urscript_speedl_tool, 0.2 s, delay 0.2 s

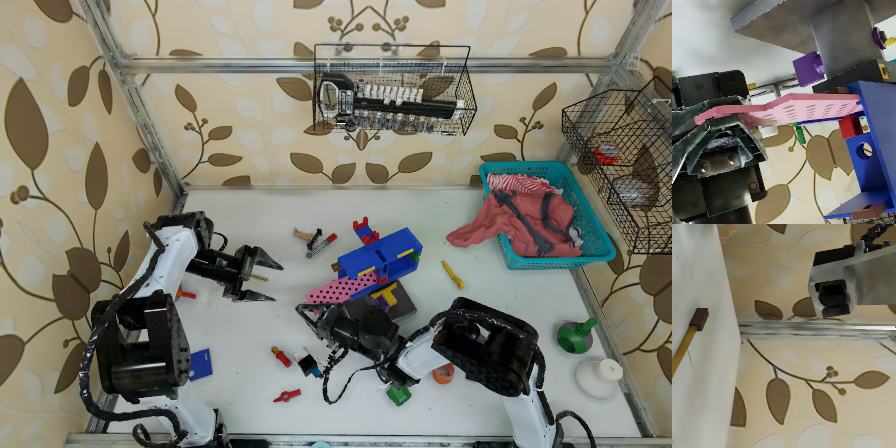R -86 775 390, -88 3 48, -2 -100 1, 4. L -141 707 417, 83 55 0, 18 -26 95, 64. Camera 893, -1 78 63, 100 2 0

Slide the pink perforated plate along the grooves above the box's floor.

speedl(in_tool([0.003, -0.002, -0.002, 0.04, 0.01, 0.01]), a=5) # right
rq_move(249) # right
speedl(in_tool([0.000, 0.000, 0.000, 0.00, 0.00, 0.00]), a=5) # left
rq_move(83) # left
